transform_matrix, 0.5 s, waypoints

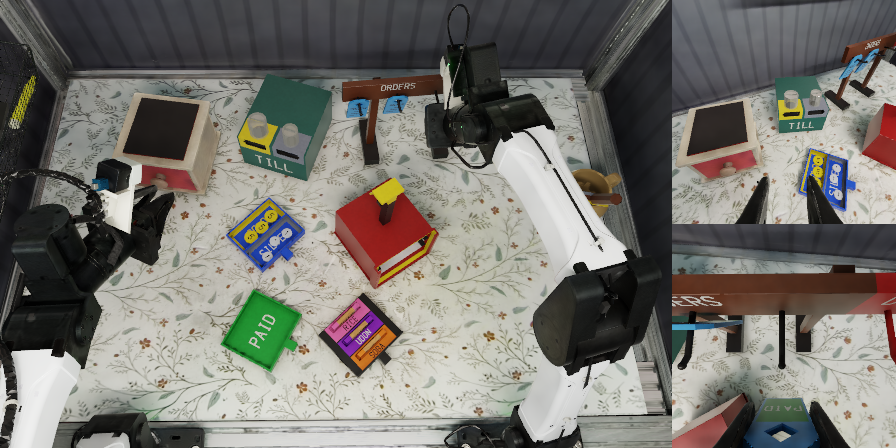R 495 -194 201, 55 6 -83, 9 -100 -1, 36. L 336 247 254, 84 -39 -37, -42 -91 1, 24. Camera 1 2 928, 40 -1 -92, -1 -100 1
right matrix: 0.828 0.094 0.553 0.495 0.074 -0.996 0.059 -0.194 0.556 -0.008 -0.831 0.201; gripper: 0.036
left matrix: 0.337 -0.419 0.843 0.336 -0.142 -0.908 -0.394 0.247 0.931 0.013 -0.365 0.254; gripper: 0.024

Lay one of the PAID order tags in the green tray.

right matrix: 0.830 0.092 0.551 0.497 0.078 -0.996 0.048 -0.194 0.553 0.003 -0.833 0.199; gripper: 0.032
left matrix: 0.337 -0.423 0.841 0.336 -0.146 -0.906 -0.397 0.247 0.930 0.011 -0.367 0.254
